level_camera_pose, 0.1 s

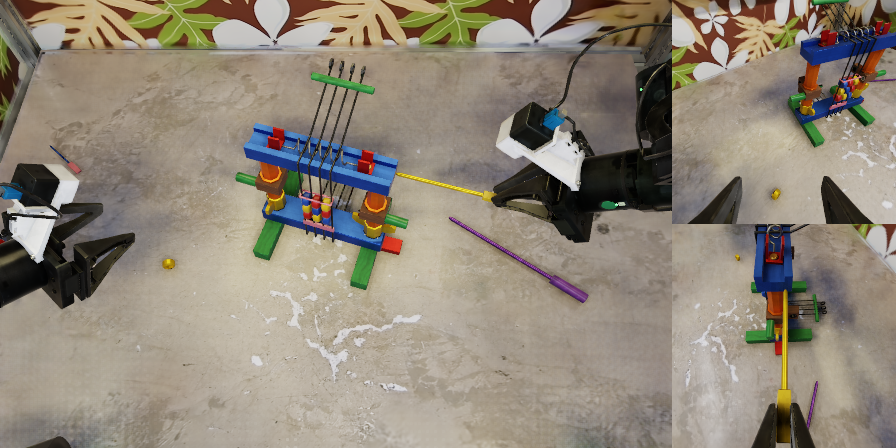R 187 522 317, -71 66 26, 35 0 94, 9. L -266 534 286, 60 42 68, 75 -1 -66, 57. Camera 720, -1 88 48, 100 1 0
R547630329429566526535500594009 L433634321560542568575499434057

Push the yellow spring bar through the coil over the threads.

R542627328424560526532500595000
